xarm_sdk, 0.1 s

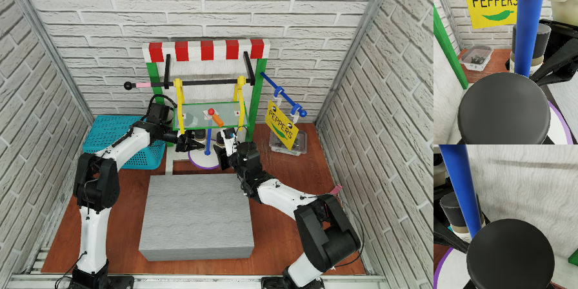R 430 -76 216, 84 49 -26, 50 -87 -1, 42. L 456 -2 206, -2 -96 -29, -100 2 1, 42. Camera -115 -57 903, 62 0 -78, 0 -100 1
right.set_servo_cartesian([430.2, -76.0, 215.9, -178.2, -75.1, 28.3])
right.set_gripper_position(396)
left.set_servo_cartesian([456.0, -2.0, 206.3, 177.5, -73.1, -88.7])
left.set_gripper_position(397)

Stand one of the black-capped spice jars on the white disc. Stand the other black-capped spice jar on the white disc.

right.set_servo_cartesian([429.3, -76.8, 206.4, -178.8, -73.4, 28.8])
right.set_gripper_position(0)
left.set_servo_cartesian([456.1, -1.6, 200.6, 175.5, -72.1, -86.4])
left.set_gripper_position(0)
